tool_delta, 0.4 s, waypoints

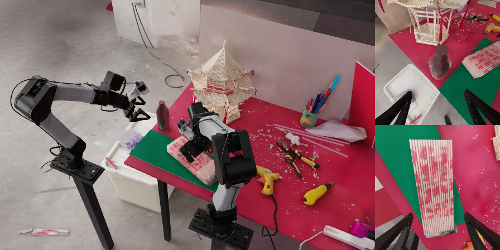R 38 967 799, -7 96 27, 77 -12 62, 95. L -183 936 1006, 76 61 23, 30 -1 -95, 95. Camera 1062, 0 71 70, 100 0 0

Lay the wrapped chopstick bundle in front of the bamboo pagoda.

R507496518500501493500 L506504501497503502500
